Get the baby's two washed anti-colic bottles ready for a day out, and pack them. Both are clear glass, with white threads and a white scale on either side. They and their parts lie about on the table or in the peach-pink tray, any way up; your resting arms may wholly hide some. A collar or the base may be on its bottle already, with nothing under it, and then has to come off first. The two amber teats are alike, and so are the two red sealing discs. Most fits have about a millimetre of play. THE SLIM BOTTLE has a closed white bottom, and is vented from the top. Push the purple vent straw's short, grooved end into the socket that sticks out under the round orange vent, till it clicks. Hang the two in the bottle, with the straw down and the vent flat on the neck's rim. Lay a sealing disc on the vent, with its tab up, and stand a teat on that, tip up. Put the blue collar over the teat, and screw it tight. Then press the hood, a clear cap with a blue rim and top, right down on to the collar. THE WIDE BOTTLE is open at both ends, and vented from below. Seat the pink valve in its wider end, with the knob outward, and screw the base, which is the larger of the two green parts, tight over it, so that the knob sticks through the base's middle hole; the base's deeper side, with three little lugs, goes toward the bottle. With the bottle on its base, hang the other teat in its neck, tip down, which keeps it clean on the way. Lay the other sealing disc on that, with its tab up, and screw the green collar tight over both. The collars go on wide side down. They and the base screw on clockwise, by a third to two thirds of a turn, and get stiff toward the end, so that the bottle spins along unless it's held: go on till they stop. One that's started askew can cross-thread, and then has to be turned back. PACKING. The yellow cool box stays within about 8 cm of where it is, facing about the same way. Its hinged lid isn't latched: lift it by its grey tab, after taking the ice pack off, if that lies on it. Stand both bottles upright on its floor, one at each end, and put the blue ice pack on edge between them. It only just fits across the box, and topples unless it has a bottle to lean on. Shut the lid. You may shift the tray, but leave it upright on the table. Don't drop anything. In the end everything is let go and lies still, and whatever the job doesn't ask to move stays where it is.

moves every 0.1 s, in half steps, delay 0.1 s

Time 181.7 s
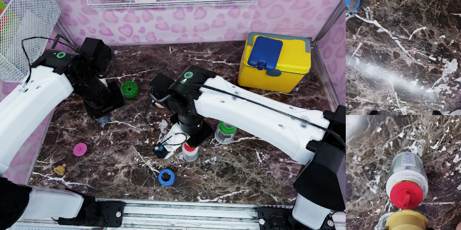C562 R503637306505600497439505579030 L446627328508598515590486541044

R498526498
R496520499
R496518499
R498516500
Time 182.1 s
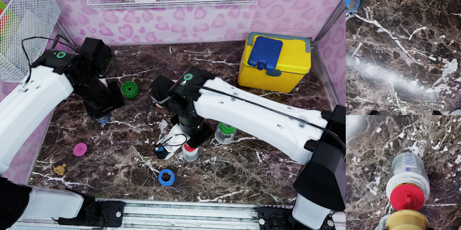C562 R503638306505600496440506579030 L446627328508598515590486541044

R498516498
R498516498
R498514498
R496508499
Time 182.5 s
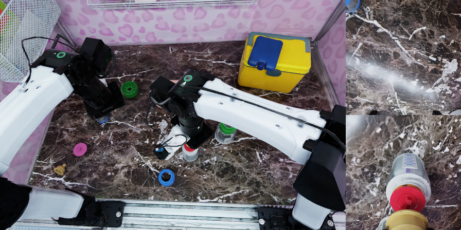C562 R503639306505600496440506579030 L446627328508598515590486541044

R498506500
R500504500
R502504500
R502504500
